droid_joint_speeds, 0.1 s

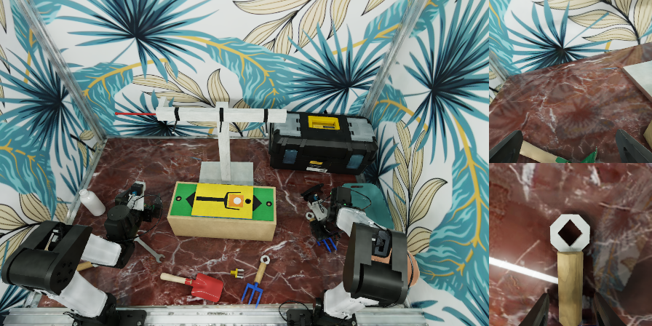R joints -13 89 42 -28 -7 -33, 285 -349 16, 26 6 -96, 35 -94 4, 45. L joints -8 93 15 66 -7 11, 376 267 107, 97 -3 -23, -8 -97 -21, 95. Camera -108 -64 896, 62 -2 -78, 0 -100 2

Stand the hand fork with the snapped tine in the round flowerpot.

[0.02, 0.02, 0.02, 0.01, 0.02, 0.06, 0.58, 0.00, 0.00, 0.00, 0.00, 0.00, 0.00, 0.00]
